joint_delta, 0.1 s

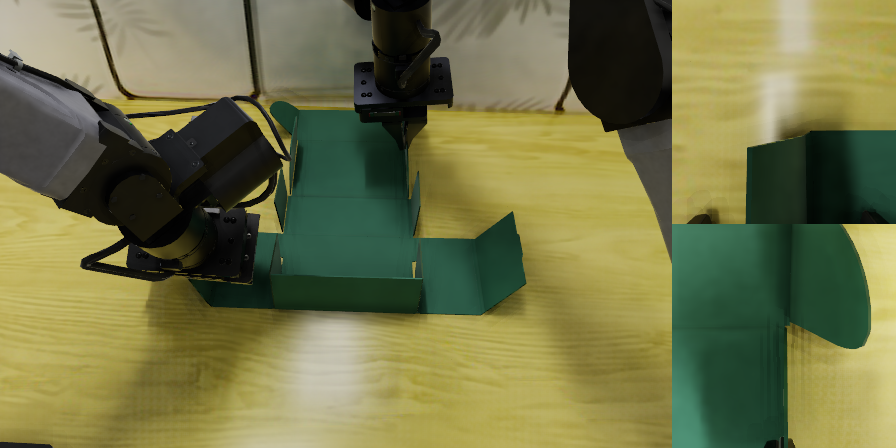R joints 33 135 116 -67 9 31, 406 -72 50, 12 -10 -99, 2 -99 10, 2. L joints -49 91 38 -18 -22 -45, 246 134 17, 49 3 -87, 0 -100 -4, 71. Camera -148 -21 514, 67 3 -75, 5 -100 0

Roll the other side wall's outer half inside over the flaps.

R498501559424486509498 L500501496491505504501
